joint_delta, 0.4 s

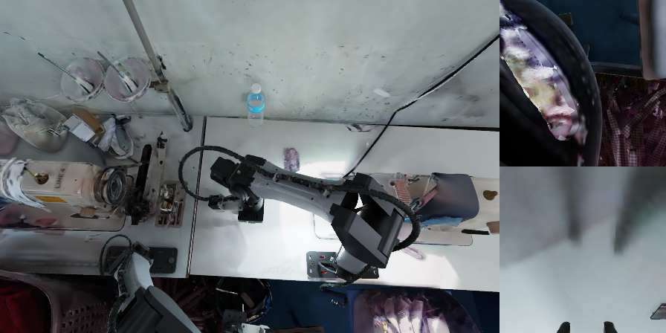R joints 59 103 69 -63 -8 -28, 128 -27 46, -17 -3 -98, 98 -5 -17, 22. L joints -125 127 61 -28 -6 -28, -165 19 -116, 14 0 -99, -98 13 -13, 6. Camera -21 -18 782, 38 0 -93, 2 -100 1

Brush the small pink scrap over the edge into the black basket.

R420516542487524463500 L500500500500500500494
